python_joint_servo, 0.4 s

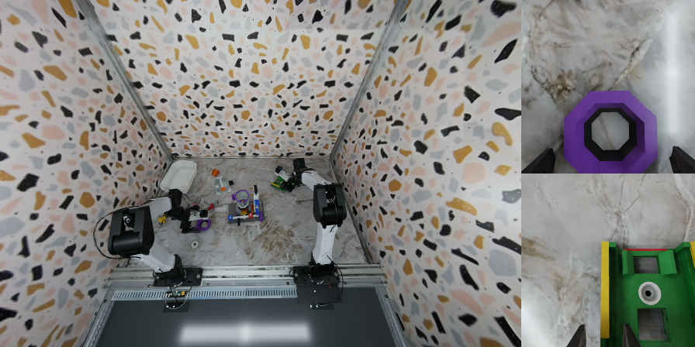R joints 6 116 82 -34 -23 -41, 453 -198 68, 33 42 -85, 78 -62 0, 29. L joints 9 94 47 -47 28 98, 243 262 28, 2 -48 -88, -100 -3 -1, 91. Camera -138 -48 898, 64 -2 -77, -1 -100 1
right.servo_j([0.099, 2.025, 1.436, -0.588, -0.396, -0.722])
right.gripper.move(0.029)
left.servo_j([0.159, 1.641, 0.816, -0.813, 0.485, 1.706])
left.gripper.move(0.091)

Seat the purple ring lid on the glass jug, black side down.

right.gripper.move(0.030)
left.servo_j([0.133, 1.682, 0.781, -0.748, 0.513, 1.671])
left.gripper.move(0.092)
